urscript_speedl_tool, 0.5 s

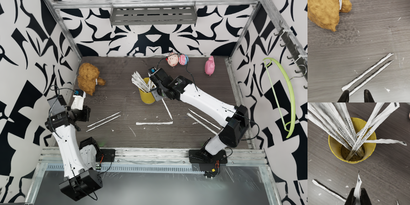R 6 695 476, -24 80 55, 86 -8 50, 6. L -363 737 386, 9 77 63, 99 0 -14, 20. Camera 917, -2 86 50, 100 2 0

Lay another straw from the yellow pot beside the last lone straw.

speedl(in_tool([-0.045, -0.108, 0.084, 0.24, -0.37, -0.59]), a=5) # right
rq_move(241) # right
speedl(in_tool([0.000, 0.000, 0.000, 0.00, 0.00, 0.00]), a=5) # left
rq_move(197) # left
